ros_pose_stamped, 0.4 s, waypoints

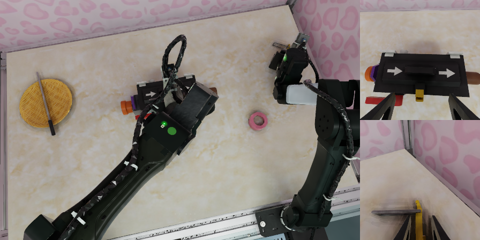R 540 -492 15, 75 -53 -39, -57 -82 1, 28. L 388 -24 170, 69 1 -73, 1 -100 0, 70. Camera 156 3 767, 27 -6 -96, -21 -98 0
right_pose: {position: {x: 0.5400, y: -0.4917, z: 0.0152}, orientation: {x: 0.797, y: -0.246, z: 0.525, w: 0.169}}
right_gripper: {position: 0.0275}
left_pose: {position: {x: 0.3877, y: -0.0244, z: 0.1699}, orientation: {x: -0.929, y: -0.003, z: -0.370, w: 0.002}}
left_gripper: {position: 0.0696}

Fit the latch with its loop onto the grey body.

right_pose: {position: {x: 0.5429, y: -0.4900, z: 0.0101}, orientation: {x: 0.805, y: -0.234, z: 0.521, w: 0.163}}
right_gripper: {position: 0.0261}
left_pose: {position: {x: 0.3874, y: -0.0246, z: 0.1695}, orientation: {x: -0.927, y: -0.005, z: -0.375, w: 0.002}}
left_gripper: {position: 0.0694}
